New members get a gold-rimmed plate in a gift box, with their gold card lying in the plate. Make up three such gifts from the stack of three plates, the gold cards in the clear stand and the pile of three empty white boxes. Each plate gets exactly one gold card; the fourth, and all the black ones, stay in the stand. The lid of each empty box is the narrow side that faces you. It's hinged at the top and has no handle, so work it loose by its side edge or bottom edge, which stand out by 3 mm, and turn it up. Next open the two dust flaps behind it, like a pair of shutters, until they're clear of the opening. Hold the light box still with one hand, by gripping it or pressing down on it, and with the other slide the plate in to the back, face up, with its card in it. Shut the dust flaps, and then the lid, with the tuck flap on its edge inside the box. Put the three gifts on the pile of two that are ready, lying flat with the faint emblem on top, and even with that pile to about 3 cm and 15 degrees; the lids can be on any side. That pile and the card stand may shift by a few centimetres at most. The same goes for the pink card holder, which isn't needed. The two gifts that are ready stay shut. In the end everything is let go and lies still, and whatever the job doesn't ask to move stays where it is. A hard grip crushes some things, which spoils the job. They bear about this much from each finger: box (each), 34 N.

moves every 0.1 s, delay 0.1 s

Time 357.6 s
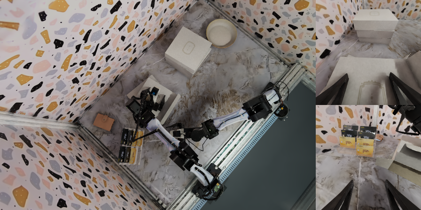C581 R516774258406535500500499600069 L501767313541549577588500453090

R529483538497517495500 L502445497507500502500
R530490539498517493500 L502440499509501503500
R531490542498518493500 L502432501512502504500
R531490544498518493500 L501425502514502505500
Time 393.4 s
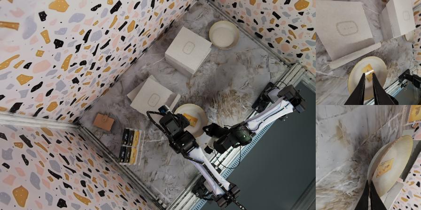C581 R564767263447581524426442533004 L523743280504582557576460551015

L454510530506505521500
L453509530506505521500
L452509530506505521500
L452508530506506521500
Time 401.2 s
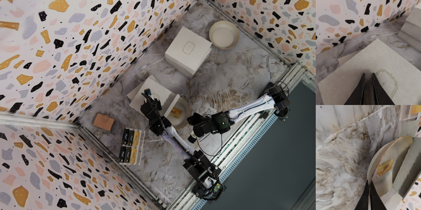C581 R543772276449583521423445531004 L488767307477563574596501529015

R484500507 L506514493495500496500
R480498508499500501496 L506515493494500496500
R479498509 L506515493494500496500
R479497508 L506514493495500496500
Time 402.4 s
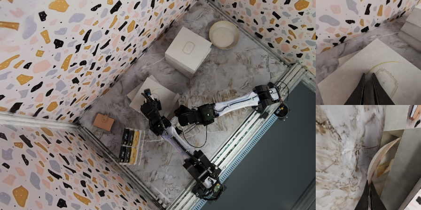C581 R525773288447582523425442532004 L488767307476562574596502529015

R495497501498498498496 L506514494495500496500
R495497501498498498496 L506514494495500496500
R493497502498498498496 L506514494495500496500
R493497503498498498496 L506514494495500496500
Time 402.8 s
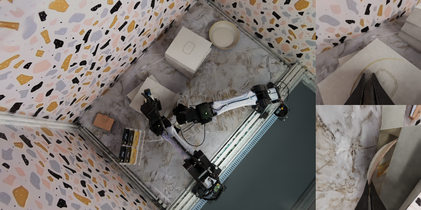C581 R523773289447582523425442532004 L488767307476562574596502529015

R493498502498498498496 L506514494495500496500
R495498501498499498496 L506514494495500496500
R497498500498499498496 L506514494495500496500
R500498498498499498496 L506514494495500496500
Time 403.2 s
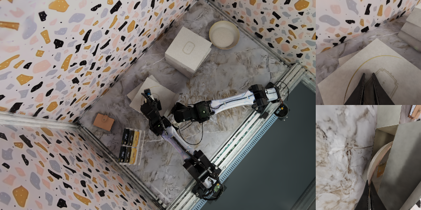C581 R521773290447582523425443532004 L488767307476562574596502529015

R501498497498498498496 L506514494495500496500
R501498497498498498496 L506514494495500496500
R501498497498498498496 L506514494495500496500
R501498497 L506514494495500496500
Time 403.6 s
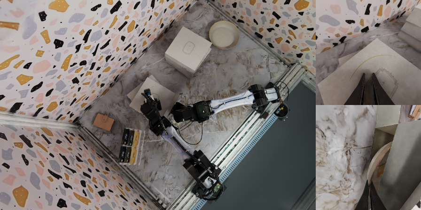C581 R521773291448582523424443531004 L488767307476562574596502529015

R501498497 L506514494495500496500
R501498497 L506514494495500496500
R500499497 L506514494495500496500
R500499498 L506514494495500496500
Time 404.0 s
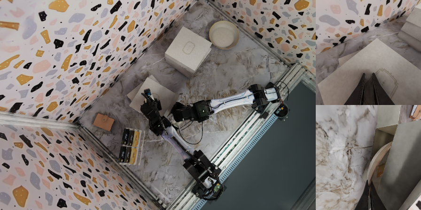C581 R521772290449583521423444532004 L488767307476562574596502529016

R500499498 L506514494495500496500
L506514494495500496500
L506514494495500496500
L506514494495500496500
L506514494495500496500
L507514494495500496500
L506514494495500496500
L506499494495500496500
L506484494495500496500
L506470494495500496500
L506456496497500498500
L505442499
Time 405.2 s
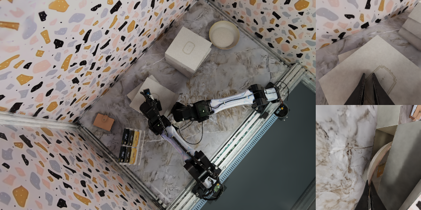C581 R521772290449583521423444532004 L489767304479571568595499531016

L502428503504501503500
L499428508508502505500
L496430514513502509500
L495435516515503510500
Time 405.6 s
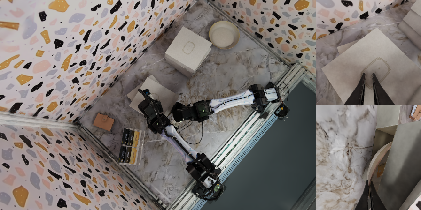C581 R521772290449583521423444532004 L491764300484578560595495532016

L493429505515503510500
L491427507517503511500
L490425511518503513500
L492422518520504514500
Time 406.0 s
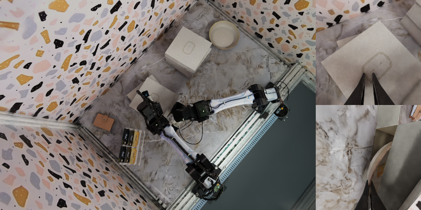C581 R521772290449583521423444532004 L490766296485582556594493535016

L496421522520505515500
L496421523521505515500
L495421523521505515500
L494425523520505515500
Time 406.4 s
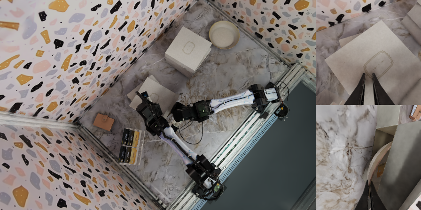C581 R521772290449583521423444532004 L490762296484580558594494534016

L492429508517504513500
L492446496512502509500
L493465479507501505500
L491479467503500503500
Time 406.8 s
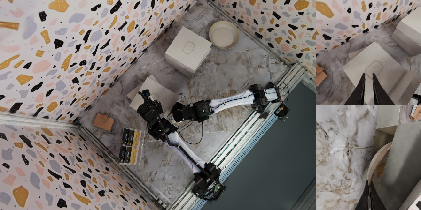C581 R521772290449583521423444532004 L489743297479569570595499530016

L491488459
R502492502 L494493456
R504484504 L497495457
R505478506 L499497459
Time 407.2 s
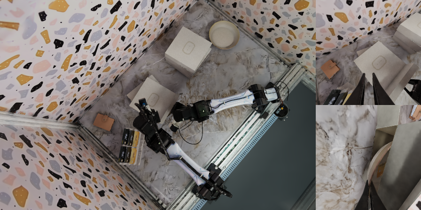C581 R521772290449583521423444531004 L485736284476567570595501532016

R509466510 L501502473499502498500
R513454514 L503506486499502498500
R518446522 L505510497500503498500
R521439529501503503497 L504511499499502498500
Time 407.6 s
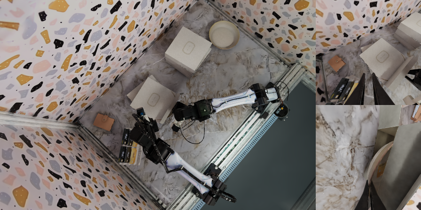C581 R525769291452586519420449531004 L484734277476567570595501531016

R517442529501503505497 L504510500
R518444532502504506497 L503508501
R518447532503503507497 L501507500
R516452529503503507497 L500504500
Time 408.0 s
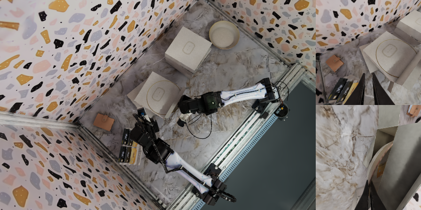C581 R531758297454587518419450532004 L485736276478568570595499530016

R517451531503503507497
R517450533502503508497
R516453531502503508497
R519454534502503507497
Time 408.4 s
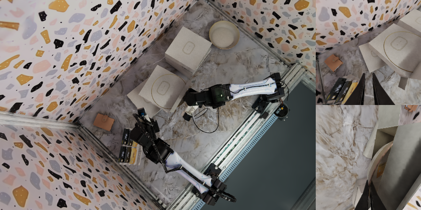C581 R538750305454587519419451533004 L485736276479568570595499530016

R519455535503503507497
R518461532503502507497
R520462535503502507497
R521463536503502507497
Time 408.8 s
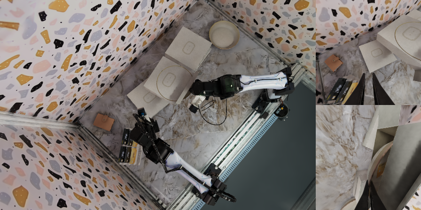C581 R545743313454587519420450534004 L485736276478568570595499530016

R518466533503502507497
R518466535503502508496
R519467537503502508497
R517470533503501507497
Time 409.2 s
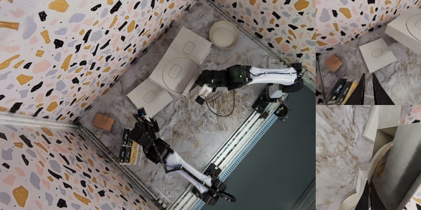C581 R552739322455587520420451535004 L485736277478568570595500530016

R518470536503501507497
R519471537503501507497
R517475533503500507497
R518477535503501507497
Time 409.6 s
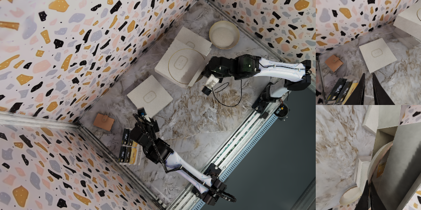C581 R560735333455587520421451536004 L485736277478568570595500530016

R518480536503500507497
R514481533503500507497
R513486536503500507497
R512490537504500508497
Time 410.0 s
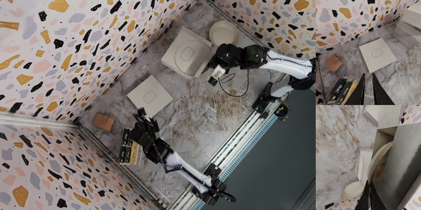C581 R567734343456587521421451538004 L485736277478568570595500530016

R509492533504499508497
R504493532504499509497
R498491529505499511496
R495491526505498512497
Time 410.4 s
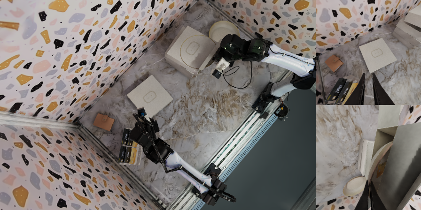C581 R574739352459589520420455540004 L485736277478568570595500530016

R494489524505498512497
R491484518505498512497
R489484513505499512497
R487486509505499512496
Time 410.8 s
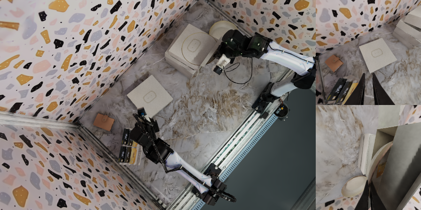C581 R576743357459589520420454539004 L485736277478568570595500530016

R488488508505499511497
R489489509505500511497
R490489509504500510497
R492491509504500509497
